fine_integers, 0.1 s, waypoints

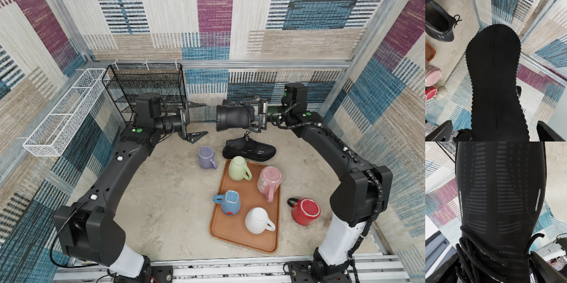R 448 -54 344, 16 98 -13, -54 -2 -84, 77. L 413 78 360, 36 -91 -20, 52 2 86, 92. Camera -46 55 799, 63 -1 -77, -3 -100 -1
44833,-5444,34423,-15993,5945,2963,7708,41293,7790,35959,16024,7621,-909,9200

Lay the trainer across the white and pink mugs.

44588,-5487,35099,-16017,5823,2701,3590,41154,7828,36001,15990,7662,-872,9214
